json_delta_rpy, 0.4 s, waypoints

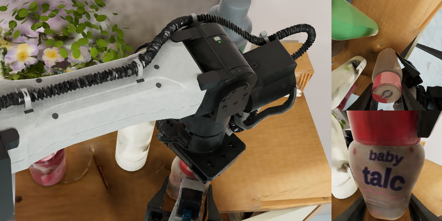R 297 10 40, 99 10 -10, 10 -99 -1, 64. L 299 12 138, 7 -3 -100, -51 -86 -1, 45. Camera -9 13 759, 51 9 -85, 29 -95 8

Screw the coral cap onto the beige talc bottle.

{"right": {"position": {"x": 0.0, "y": -0.1, "z": 0.2}, "grip": 0.51}, "left": {"position": {"x": 1.1, "y": -0.4, "z": -2.4}, "rotation": {"roll": 1.0, "pitch": -0.3, "yaw": -27.6}, "grip": 0.43}}
